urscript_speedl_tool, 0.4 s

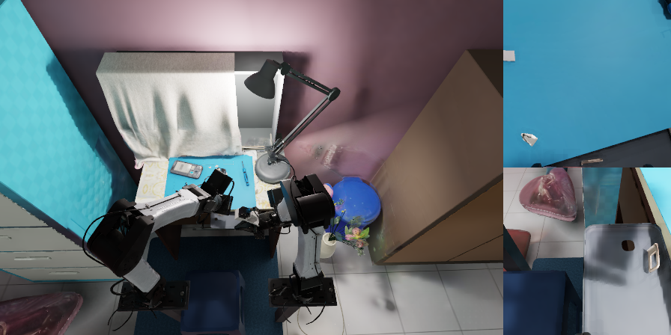R -28 986 393, -88 47 -4, -2 4 100, 1. L -94 920 460, 13 90 42, 97 -3 -24, 62. Camera 977, 2 83 55, 100 -2 0

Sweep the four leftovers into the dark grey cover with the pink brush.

speedl(in_tool([-0.001, 0.001, 0.000, 0.00, -0.01, 0.00]), a=5) # right
rq_move(255) # right
speedl(in_tool([0.099, -0.044, 0.014, 0.02, 0.02, -0.04]), a=5) # left
rq_move(196) # left
